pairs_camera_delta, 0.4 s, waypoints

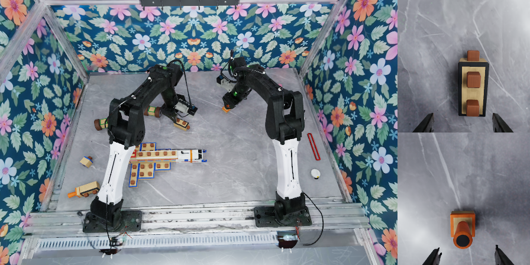R 148 -135 1033, -18 34 93, 72 -59 35, 54. L -93 -76 994, 19 56 80, -47 77 -43, 54. Camera 877, 1 -51 -86

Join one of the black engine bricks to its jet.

R: position x=-3 y=+3 z=+0 rotation rx=-0.3 ry=-0.4 rz=-0.2 grip=-1 | L: position x=+2 y=+9 z=-5 rotation rx=-2.6 ry=+0.7 rz=-0.7 grip=-1
